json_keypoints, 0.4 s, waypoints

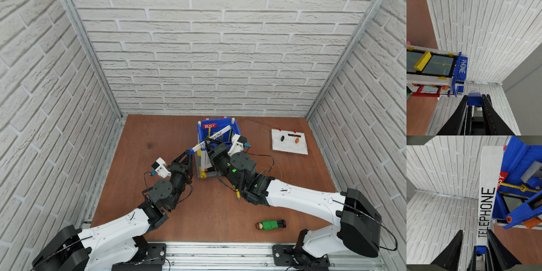R 312 48 303, 83 55 -8, 4 -21 -98, 41. L 281 122 271, 95 -31 9, -3 20 98, 21. Camera -121 68 897, 62 0 -78, 1 -100 1
{"right": {"points": [211.6, -17.3, 312.5, 310.4, 54.5, 332.8, 313.0, 42.0, 273.6]}, "left": {"points": [168.0, 159.2, 260.2, 280.9, 125.9, 291.4, 282.0, 117.5, 250.9]}}

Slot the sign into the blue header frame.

{"right": {"points": [192.9, -35.9, 311.0, 293.6, 33.8, 329.3, 295.4, 20.1, 269.7]}, "left": {"points": [167.2, 159.8, 261.5, 279.8, 124.8, 288.4, 280.8, 118.4, 259.4]}}
